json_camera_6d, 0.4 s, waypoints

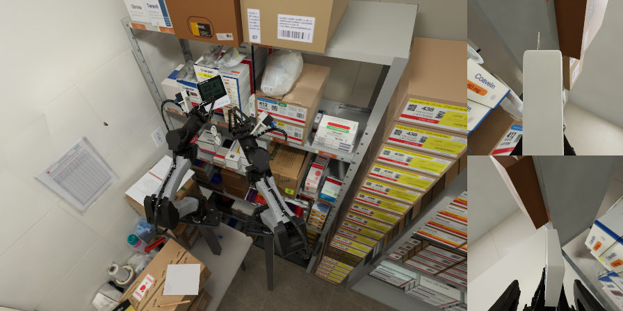R 0 -151 869, -42 -89 -20, 27 -33 91, 55. L -70 -195 885, 63 -67 -39, -23 31 -92, 22. Camera 1632, -12 -61 -78
{"right": {"position": [0.000, -0.151, 0.869], "rotation": [0.868, -0.328, -0.374, 0.266, -0.328, 0.906], "gripper": 0.055}, "left": {"position": [-0.070, -0.195, 0.885], "rotation": [-0.741, -0.670, -0.037, -0.234, 0.310, -0.922], "gripper": 0.022}}

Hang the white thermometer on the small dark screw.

{"right": {"position": [0.003, -0.107, 0.937], "rotation": [0.813, -0.481, -0.329, 0.315, -0.112, 0.942], "gripper": 0.055}, "left": {"position": [-0.156, -0.190, 0.960], "rotation": [-0.789, -0.546, -0.283, 0.208, 0.196, -0.958], "gripper": 0.000}}
